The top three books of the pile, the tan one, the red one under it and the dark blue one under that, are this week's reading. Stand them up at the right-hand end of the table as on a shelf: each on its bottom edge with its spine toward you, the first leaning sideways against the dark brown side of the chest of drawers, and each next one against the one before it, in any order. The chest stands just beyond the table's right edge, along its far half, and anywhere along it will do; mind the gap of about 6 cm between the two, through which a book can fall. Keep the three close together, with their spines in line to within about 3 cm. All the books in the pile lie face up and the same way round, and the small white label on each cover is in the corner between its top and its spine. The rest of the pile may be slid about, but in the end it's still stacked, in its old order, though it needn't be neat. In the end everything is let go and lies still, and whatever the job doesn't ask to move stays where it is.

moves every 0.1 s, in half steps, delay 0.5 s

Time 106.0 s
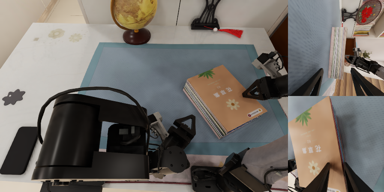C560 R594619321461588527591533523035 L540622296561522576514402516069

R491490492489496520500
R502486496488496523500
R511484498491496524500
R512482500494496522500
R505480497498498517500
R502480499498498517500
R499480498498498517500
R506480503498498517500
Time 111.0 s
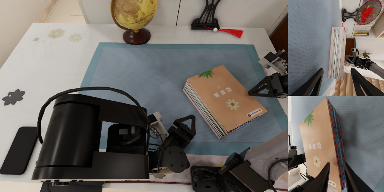C560 R597619321445581517583552521034 L540622296561522576514402516069

R503526510505500493500
R497524506503500494500
R500500500500500500500
hold
hold
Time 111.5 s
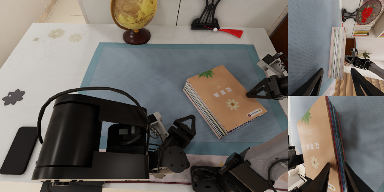C560 R597620321445582518583551522034 L540622296561522576514402516069

hold
R486500496500498493500
R474500492504500486500
R476500491504500486500
R471500489503500489500
R475502493499502491500
R472502491499502494500
R473502490
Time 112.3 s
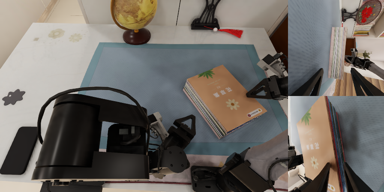C560 R596620321446582519583551522034 L540622296561522576514402516069

R472502488
R472502488496504500500
R466502485
R463502484
R463502484495502503500
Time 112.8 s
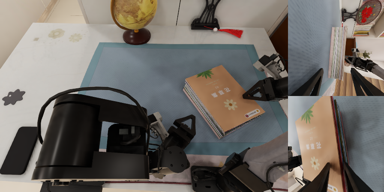C560 R593620320449584521586546523034 L540622296561522576514402516069

R470502487
R475502489
R476502491
R476502491
R475502489
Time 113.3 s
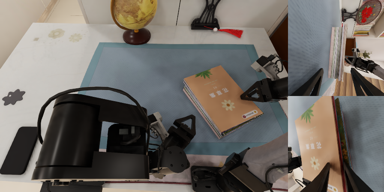C560 R591620319450584522586545523034 L540622296561522576514402516069

R476502491
R475502489
R476502491
R476502491
R476502491
R476502491
R476502491
R481502490
R487502494
R493500495
R495502496
R495500496
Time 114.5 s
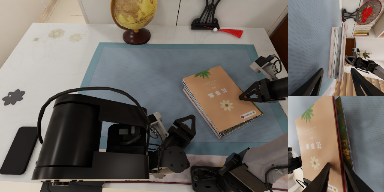C560 R589620318450584522586546522035 L540622296561522576514402516069

R483500491498502501500
R471500486497506499500
R461502481497508499500
R462500482497508499500
R467500487500510500500 L504500507
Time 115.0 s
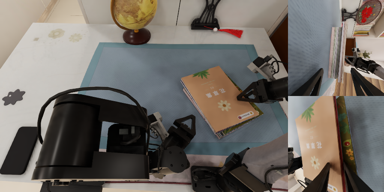C560 R588620318450584521586546521035 L540622296561522576514402516069

R472500491502510499500 L510498513
R482500497503508498500 L514498517500502500500
R492500502502506499500 L519498521
R516498512 L526496525500506500500
R533494521 L529494523500508500500
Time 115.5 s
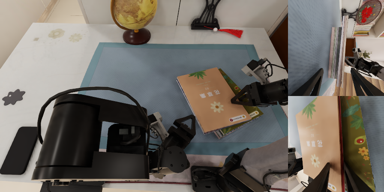C560 R582620315450584521586547518035 L540622296561522576514402516069

R539472524 L530492520500508500500
R545452527505502497500 L530494520500508500500
R547434530513494490500 L530494520501508502500
R544430528517488486500 L531498522501508502500
R535428528521478481500 L528498521502508503500
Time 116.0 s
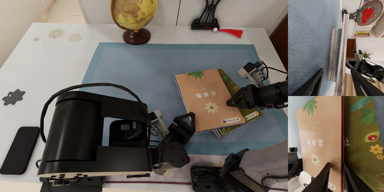C560 R578620313450584522587547515035 L541622300561522576514403517069

R534426531527472475500 L528500521502508503500
R533422534533468469500 L528498521502508503500
R533420537535464464500 L529498523502508503500
R528438528527472471500 L525498516501506502500
R529442527526474469500 L522500515502506503500
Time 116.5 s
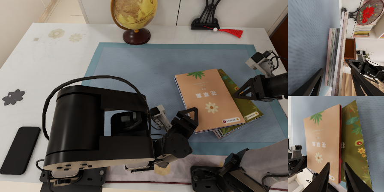C560 R582611317452584523587545520035 L544622303562522575513402517069

R531448522524476470500 L521500513500506504500
R533444525526476469500 L521500516500506504500
R534452522521482472500 L520500514500506504500
R533456521519484473500 L517500509502506503500
R531460517518486476500 L515500505502504503500
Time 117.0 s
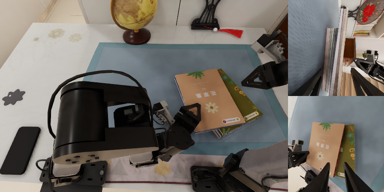C560 R584601322456585528586531540035 L546621306563521575513402517069

R532460519518486476500 L515500505
R532458519518488476500 L513498506
R531458522518488476500 L513498506
R530458520518488476500 L513500506
R530460520518488476500 L513500506
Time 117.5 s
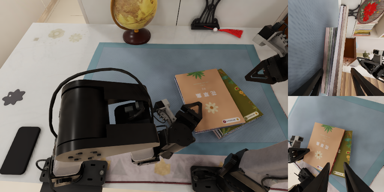C560 R585595324459586531584522550035 L547621308564522574514402517069

R531464517517492477500 L513498506
R529470514513494479500 L513496506
R529472514512496481500 L513496506
R530472513512496481500 L513496506
R530472513512498481500 L513496506
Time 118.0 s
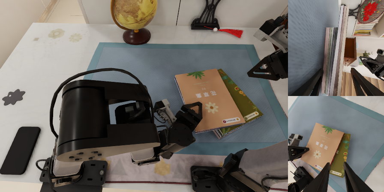C560 R585592326460586533581516556035 L548621308564522574514402517069

R530474513512498481500 L510498506
R530474513512498481500 L506502503
R530474513512498481500 L503504501
R530474513512498481500
R530474513511498482500
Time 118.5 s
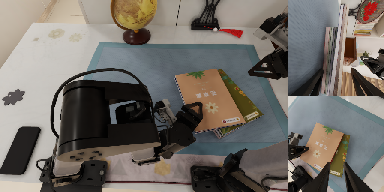C560 R585592326461586533580514558035 L548621308564521574514402516069

R530474513511500482500
R525478511510500485500
R523484508508500486500
R521484509507500489500
R521486509507500489500
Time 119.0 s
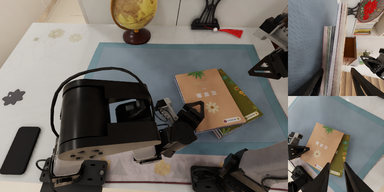C560 R586591326462586533580513559035 L549621308564521573514402516069

R521486509507500489500
R521484509507500489500
R521484509507500489500
R521484509507500489500
R521486509507500489500
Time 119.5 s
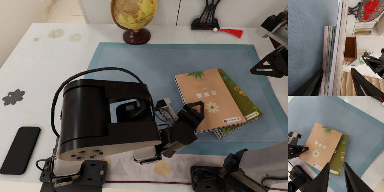C560 R586590327463587534580511559035 L549621308565522573515402516069

R521486509507500489500
R518486508507500489500
R518488508507500492500
R518488508507500492500
R518488508507500492500
R516490507507500492500
R516490507507502492500
R516490507507502492500 L500500500500500500460
R516490507507502492500 L500500500500500500460
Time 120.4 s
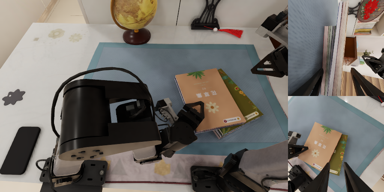C560 R587590327464587534580509560035 L549621308565522573515402516069

R516492507505502493500 L500500500500500500460
R517492509505502493500 L500496500499500498468
R517492509505502493500 L496506500496500500473
R514492508506502494500 L477544500491498517483
R515492510506502494500 L477544500491498517483
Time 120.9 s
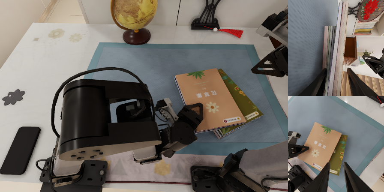C560 R587589327465587535580509560035 L549622308565522573516403516032

R514492508506500494500 L477544500491498517483
R512492509506500494500 L477544500491498517490
R512492509506500494500 L477544500491498517490
R512492509506500494500 L477528500493496516490
R514492508506500494500 L477510500494496513490
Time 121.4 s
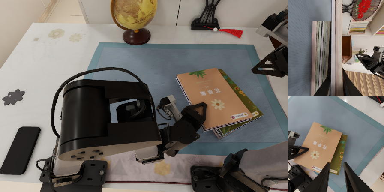C560 R587589327465587535580508560035 L552615308567514573508401512018

R514492508506500494500 L478492501495496512490
R512492509506502494500 L478480499496498509490
R512494509504502495500 L482466501500496504490
R512494509504502495500 L485454502
R512494509504502495500 L488456503
R511494507504502495500 L489456504504496495490
R511496507504502495500 L490454503506496490490
R511496507504502495500 L493450504507496489490
R511496507 L493446504506496487490
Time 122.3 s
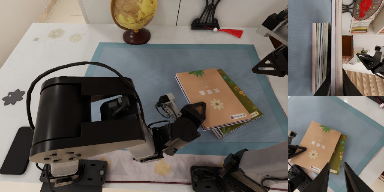C560 R587589327465587535580508560035 L551613308567519572514402513018

R511496507 L494442506508496486490
R511496507 L494438506507498484490
R511496507 L495434507509498483490
R511496507 L495430507509498483490
R508496507 L497426506510496481490
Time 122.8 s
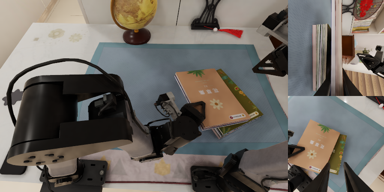C560 R587589327466587535580507560035 L550612308566522572517402514018

R507496505 L497422506511496480490
R505498504 L500418507512496477490
R504498502 L500414507512496477490
R504498502 L501408509513496474490
L501410509512496472490
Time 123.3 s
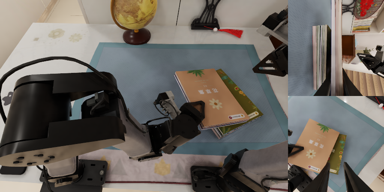C560 R588589327466587535580507560034 L549611308567523571519403514018

L502412508512496472490
L502412508512496472490
L502412508512496472490
L502412508512496472490
L502412508512496472490
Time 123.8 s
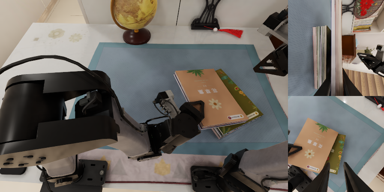C560 R588589327467587536580506560034 L549611308566524571521403513018

L502412508513496470490
L502412508513496470490
L504414507513496470490
L504412507513496470490
L504412507513496470490
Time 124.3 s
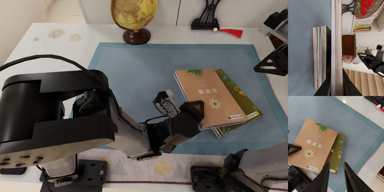C560 R588588327467587536580505560034 L549611308566525570522403513018

L502412508513496470490
L504412507513496470490
L504412507513496470490
L504412507513496470490
L504412507513496470490
L504412507513496470490
L504412507512496468490
L504412507512496468490
L505414509510496469490
L507414508510496469490
L507414508510496469490
L507416508510496469490
L508416509512496468490
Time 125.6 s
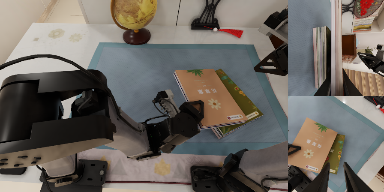C560 R588588327467587536580505560034 L548611308566525570523403513018

L508416509512496468490
L508416509512496468490
L508416509512496468490
L508416509512496468490
L507416508510496469490
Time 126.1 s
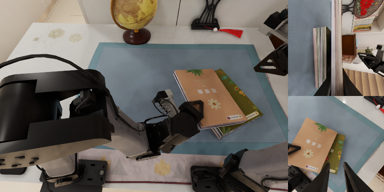C560 R588588327467587536580505560034 L548611308566525570523403513018

L508418507510496469490
L512422505510496469490
L514430504509496472490
L514432504509496472490
L514434504509496472490
L514434504509498472490
L513434502509498472490
L513434502509498472490
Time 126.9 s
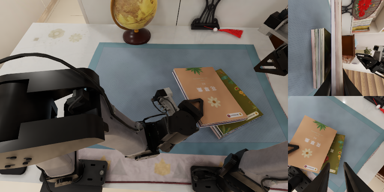C560 R588588327467587536580505560034 L547609308566524571521403512018

L513434502509498472490
L513432502509498472490
L513434502509498472490
L513434502509498472490
L514434504509498472490
L513434502509498472490
L513434502509498472490
L513434502509498472490
L513434502509498472490
R500500500500500500533 L507424505510500469490
R500500500500500500533 L500414507511502464490
R504512523513496499518 L493408508510504462490
R509522548527492498500 L489410509510506462490
R509532564536488498500 L492416507509510463490
R503540570542486501500 L497420502510514465490
R498536573545482502500 L497424511511522466490
R496532574547480501500 L495424524513528467490
